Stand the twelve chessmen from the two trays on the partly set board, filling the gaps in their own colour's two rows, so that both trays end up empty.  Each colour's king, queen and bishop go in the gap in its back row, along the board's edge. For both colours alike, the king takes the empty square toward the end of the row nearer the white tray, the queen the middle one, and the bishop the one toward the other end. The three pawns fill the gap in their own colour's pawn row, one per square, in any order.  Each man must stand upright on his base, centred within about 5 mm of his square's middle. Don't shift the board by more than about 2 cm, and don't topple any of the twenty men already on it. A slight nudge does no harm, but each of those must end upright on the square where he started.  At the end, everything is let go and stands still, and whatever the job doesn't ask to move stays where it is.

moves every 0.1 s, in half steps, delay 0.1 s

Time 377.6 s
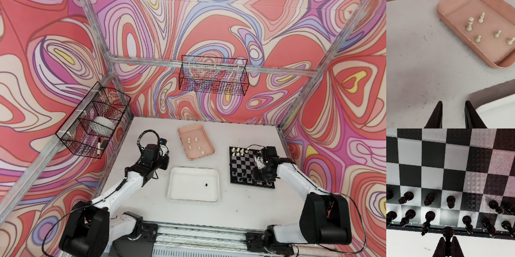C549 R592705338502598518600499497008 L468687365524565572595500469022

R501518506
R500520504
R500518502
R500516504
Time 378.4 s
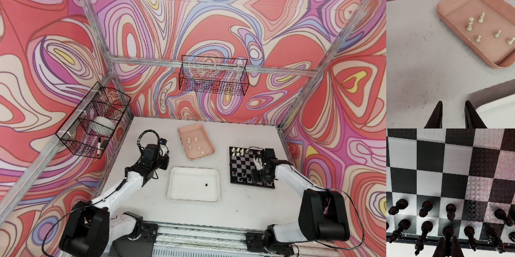C549 R592709339502598519600499497008 L468687365524565572595500469022

hold
hold
R500504498
hold
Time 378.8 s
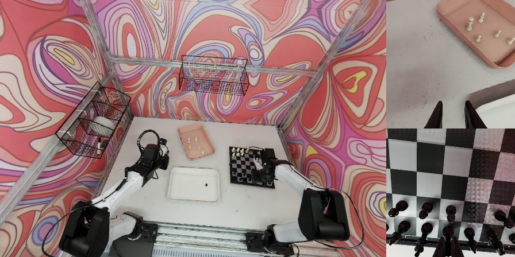C549 R592709339502598520600499498008 L468687365524565572595500469022

hold
hold
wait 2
R500500500500500498514
R500500500500500498511
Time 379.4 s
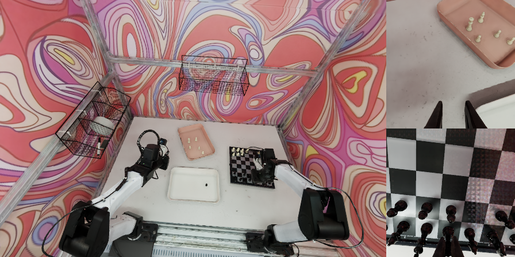C549 R592710339502598519600499498010 L468687365524565572595500469022

R500500500500500500506
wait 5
R500486500
R500472500
R498446500
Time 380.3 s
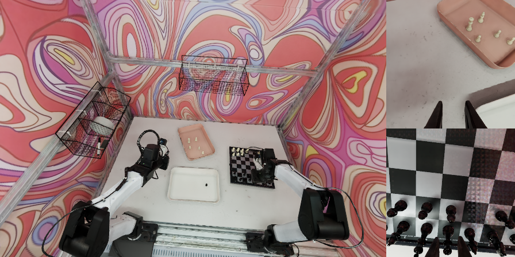C549 R592710339502598519600499498019 L468687365524565572595500469022

R496420504
R469412507506490499500
R444420499506482499500
R429440489502476500500
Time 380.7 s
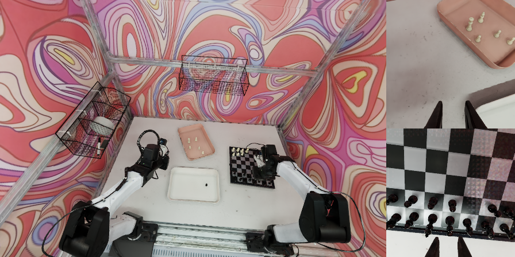C549 R590702340501598519600499501019 L468687365524565572595500469022

R422458487502476500500
R423466491504476500500
R417470496506476501500
R416470500508476501500
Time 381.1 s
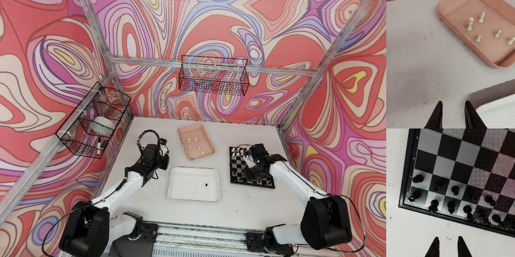C549 R576699337498598517598499518019 L468687365524565572595500469022

R414470506510476501500
R414472506510474501500
R412478506508474501500
R412482508508476501500
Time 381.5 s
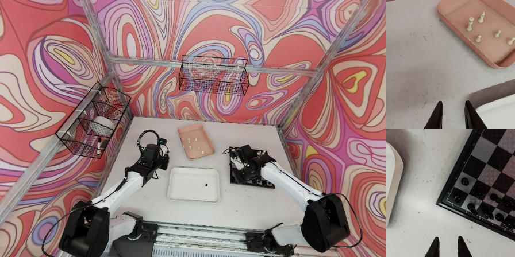C549 R562697335494598518594499535019 L468687365524565572595500469022

R411482510508476503500
R409480512510476503500
R407480515511474505500
R405480513511474505500
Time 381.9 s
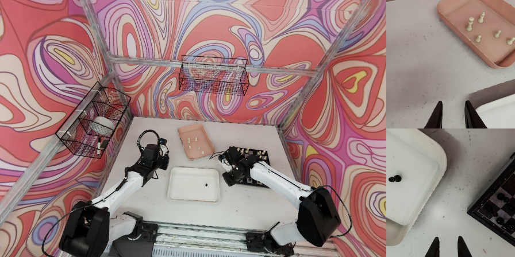C549 R549698334491598517586499550019 L468687365524565572595500469022

R405488513511474505500
R411494512511474507500
R421498513511476507500
R439492514509482507500
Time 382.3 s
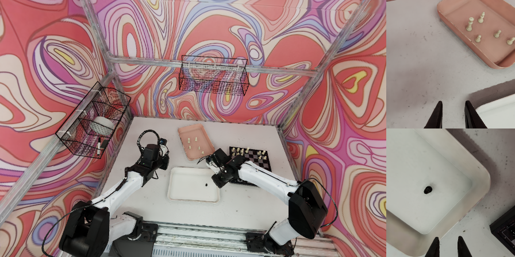C549 R536700333488598516578499562019 L468687365524565572595500469022

R449496515509486507500
R455498516509490507500
R461502514509490507500
R465502513507492505500
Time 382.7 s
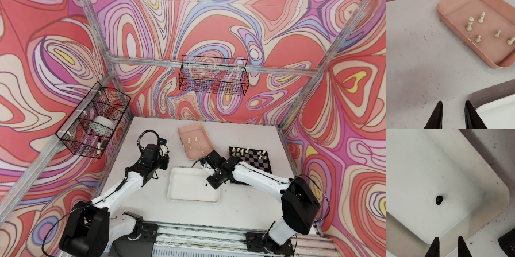C549 R531702333487598517574499567019 L468687365524565572595500469022

R469500513507492505500
R475498510507494505500
R477498510507496505500
R481500508505496506500
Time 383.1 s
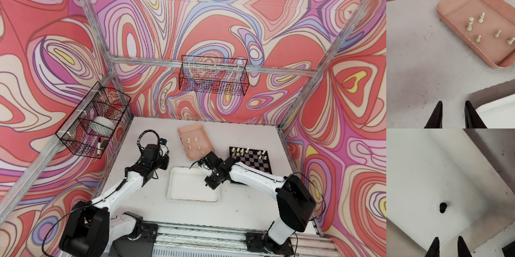C549 R528704334486597517572498569019 L468687365524565572595500469022

R484508505504498504500
R486510503
R488506501
R490502501
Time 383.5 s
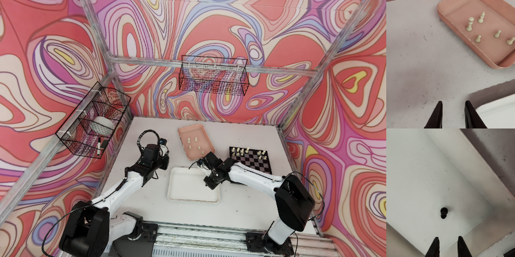C549 R527705335485597518572498570019 L468687365524565572595500469022

R492498501
R492498501
R492498501
R494498501
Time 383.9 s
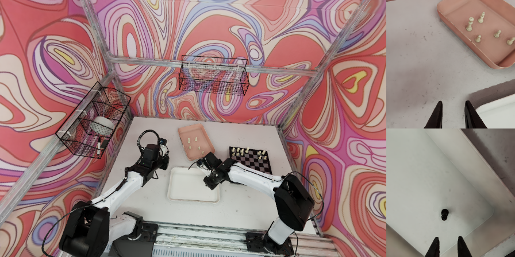C549 R526706335484597519571498570019 L468687365524565572595500469022

R496498500
hold
hold
hold
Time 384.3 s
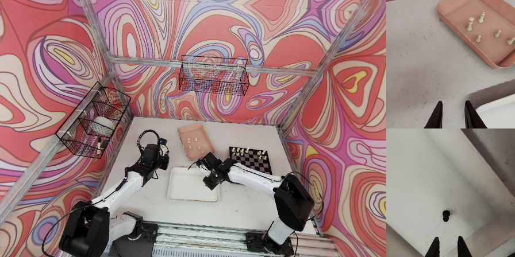C549 R526706335483597519571498570019 L468687365524565572595500469022

R492512503
R486524505
R487534507
R490536505
R494530505
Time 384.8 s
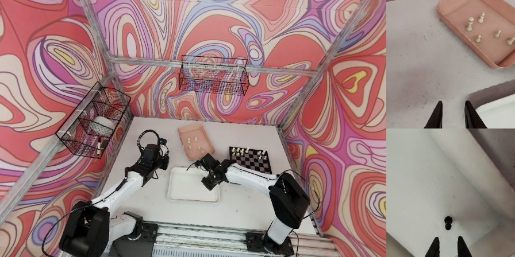C549 R524709335484597519570498571019 L468687365524565572595500469022

R494518505
R496516504
R496516504
R500520500
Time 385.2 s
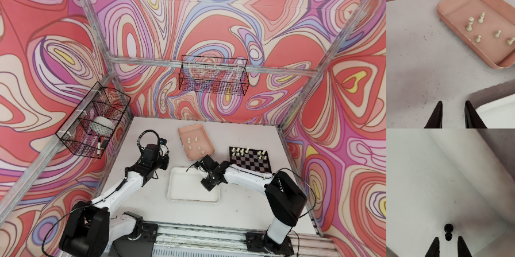C549 R524712336483597519570498571019 L468687365524565572595500469022

R500520500
R500518500
R498512502
R500508502
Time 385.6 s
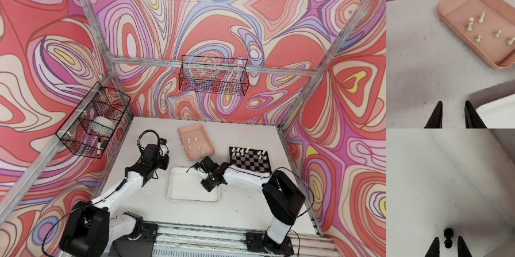C549 R524715336483597519571498571019 L468687365524565572595500469022

R500504500
hold
R502504500
R502504500
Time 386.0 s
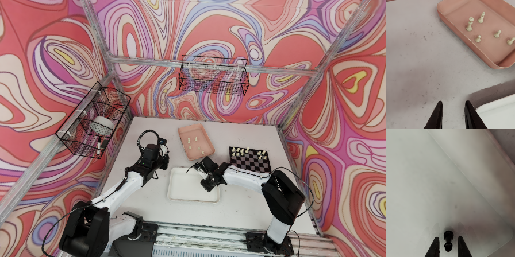C549 R523715336483597519571498571019 L468687365524565572595500469022

hold
hold
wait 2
R500500500500500500495
R500500500500500500495
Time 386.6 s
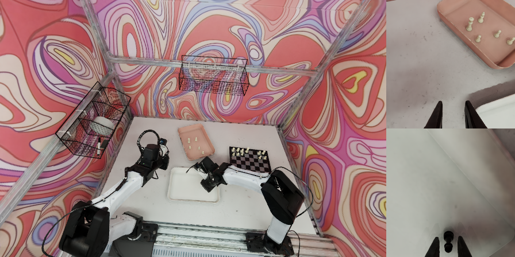C549 R524716336483597519571498570018 L468687365524565572595500469022

R500500500500500500494
R500500500500500500495
R500500500500500500495
R500500500500500500495
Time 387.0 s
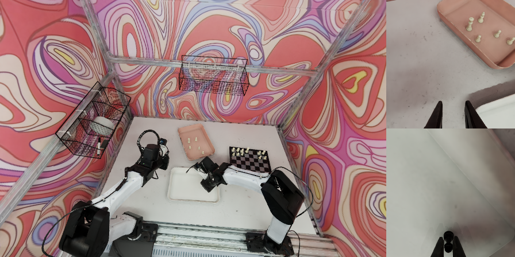C549 R524716336483597519571498570009 L468687365524565572595500469022

R502500500500500500495
R500500500500500500495
R500500500500500500495
R500500500500500500495
R500500500500500500507
hold
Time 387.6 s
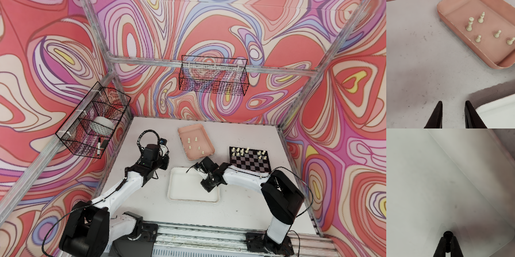C549 R524716336483597519571498570007 L468687365524565572595500469022

R500484500
R500470500
R500448500
R500426500
R507392505502502504500
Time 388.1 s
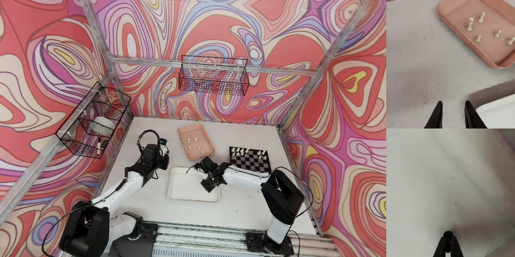C549 R524715335485597518571498570007 L468687365524565572595500469022

R517366508505506506500
R545378508504516504500
R571404507502524502500
R591432506498528498500
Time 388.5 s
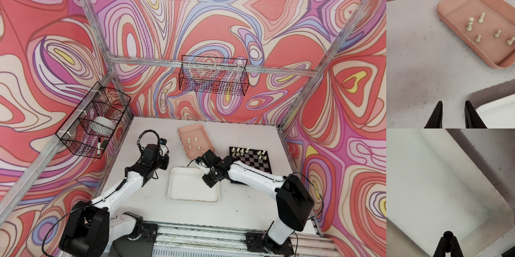C549 R526700336483596520573499568007 L468687365524565572595500469022

R597456505498532498500
R600470501498532498500
R602482499498532498500
R576482499500524498500
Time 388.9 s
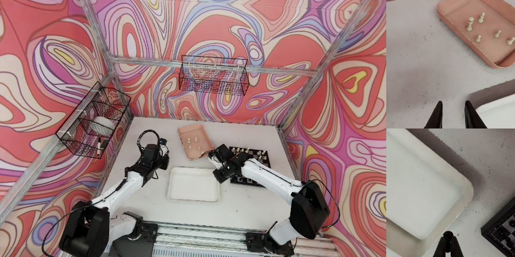C549 R540695338486597521584500555007 L468687365524565572595500469022

R572482501502524498500
R577482503502526500500
R593484503502530500500
R577482505504524500500
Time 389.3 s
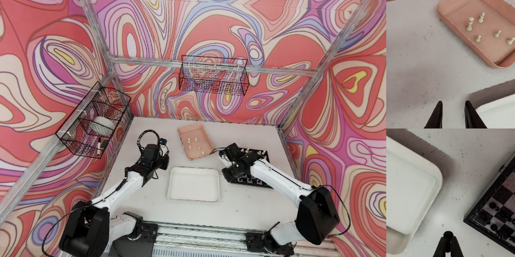C549 R551695339490597522590500543007 L468687365524565572595500469022

R573484503504522498500
R575484503502524498500
R589486502502528498500
R574484501502524498500
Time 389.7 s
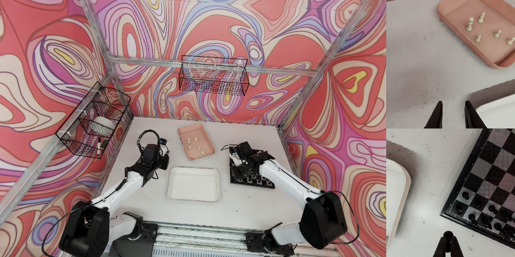C549 R563695341493597524596500529007 L468687365524565572595500469022

R572484499502522498500
R574486501502522498500
R588488500502526498500
R572486497502520498500
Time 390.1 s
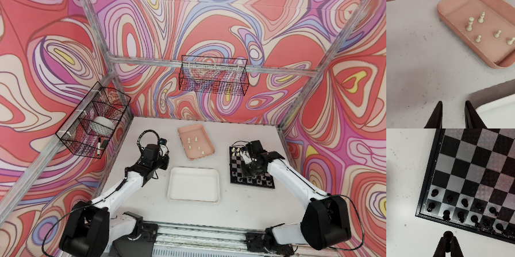C549 R575695342497597524599499514007 L468687365524565572595500469022

R568488498502518498500
R566490500504518500500
R570492500502520500500
R558492501504516500500
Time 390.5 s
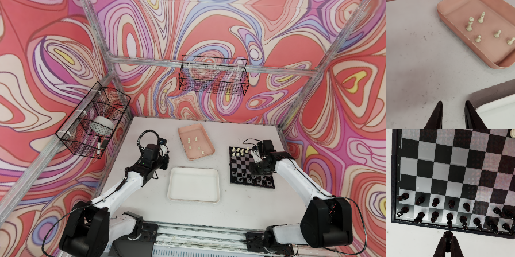C549 R587695343501597524600499500007 L468687365524565572595500469022

R543496504504510498500
R535502505504506498500
R533506505504506498500
R529508505502506500500
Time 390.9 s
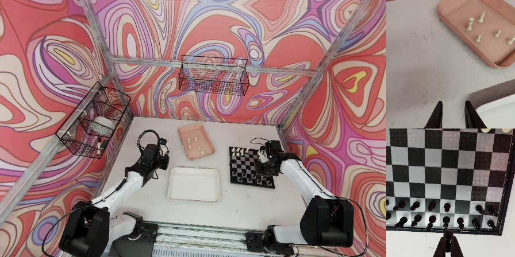C549 R594696343503597524600499491007 L468687365524565572595500469022

R525508506
R518504504
R512506503502500498500
R508508503
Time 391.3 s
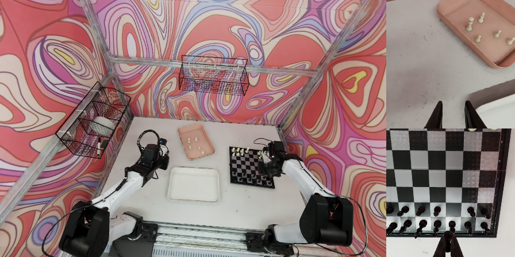C549 R597697343504597524599499488007 L468687365524565572595500469022

R508512503
R508512503
R508506503
R507500505
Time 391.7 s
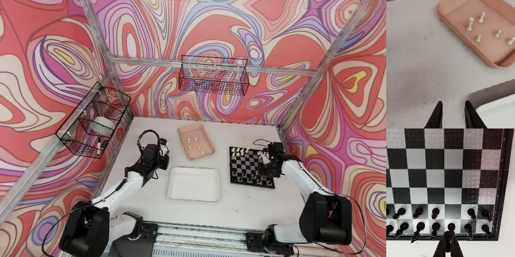C549 R598700343504597524599499488007 L468687365524565572595500469022

R507496505
R506496503
R506496501
R506496501
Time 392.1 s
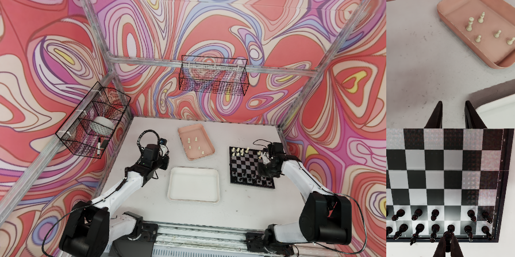C549 R598700343505597524599498488007 L468687365524565572595500469022

R504496502
R502496502
R502496502
R502496502
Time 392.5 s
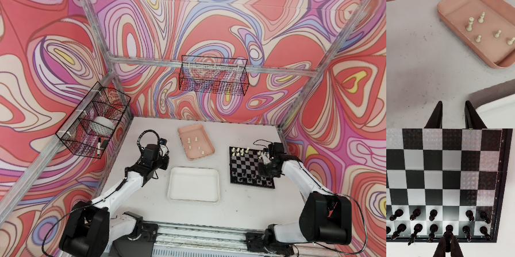C549 R598700343505597524599498488007 L468687365524565572595500469022

R500496502
R500496502
R500496502
R500496502
R498496502
R500496502
hold
R500496502
hold
R500496502
R500496502
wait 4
R503512508
R503526512
R505538514
R505548508
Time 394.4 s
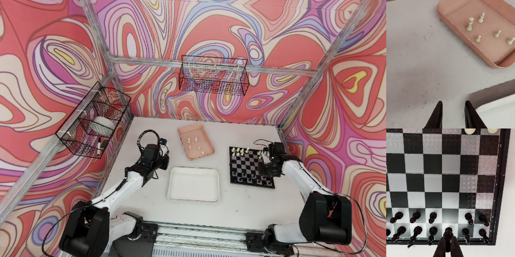C549 R599700345505596527599498488007 L468687365524565572595500469022

R504554498
R501548492494500503500
R499544492
R499542490
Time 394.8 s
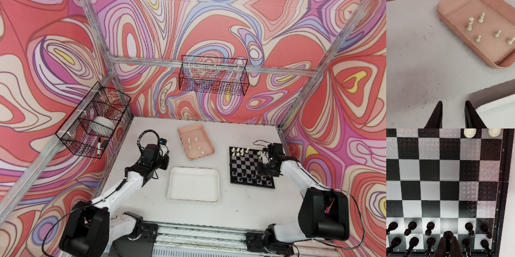C549 R600703347505596528599498488007 L468687365524565572595500469022

R497546488492500503500
R497544486492500503500
R497542488492500503500
R497542486492500503500
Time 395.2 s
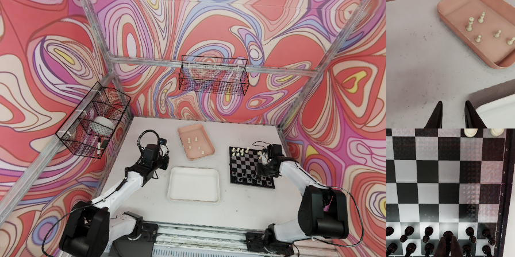C549 R600706347505596528599498488007 L468687365524565572595500469022

R497538486492500503500
R497534484492500503500
R497530484492500503500
R497530484492500503500
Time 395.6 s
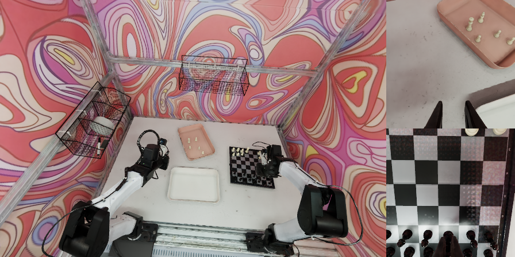C549 R600707347506596528599498488007 L468687365524565572595500469022

R496530482492500503500
R496530482492500503500
R497526484492500503500
R497514492
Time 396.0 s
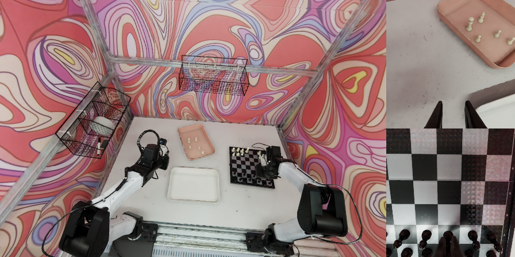C549 R599710346505596526599498488007 L468687365524565572595500469022

R500504498
hold
hold
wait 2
R500500500500500500514
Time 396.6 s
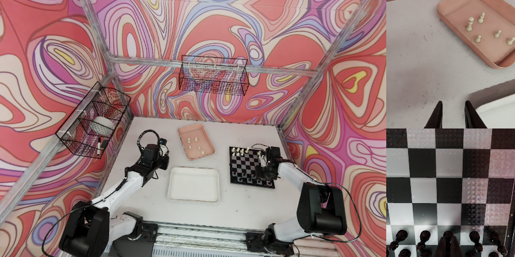C549 R599711345504597525599499488007 L468687365524565572595500469022

R500500500500500500509
hold
hold
hold
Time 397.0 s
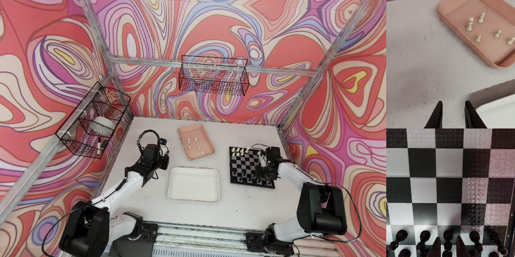C549 R599711345504597525599499488016 L468687365524565572595500469022

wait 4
R500486500
R500472500
R500452500
R500432504
R490404517506498497500
